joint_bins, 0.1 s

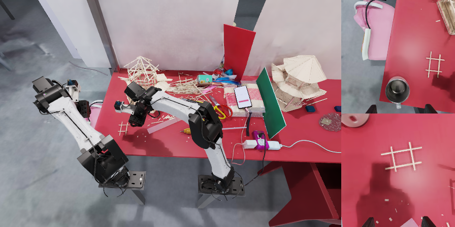R joints 56 118 103 -51 -12 -25, 250 198 122, 4 45 -89, 99 -12 -1, 49. L joints 49 70 78 -75 18 35, 208 391 240, 47 9 -88, 18 -98 -1, 50. Camera -196 -3 849, 57 3 -82, 6 -100 0

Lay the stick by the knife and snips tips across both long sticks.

128 128 128 128 128 128 135 128 128 128 128 128 128 136
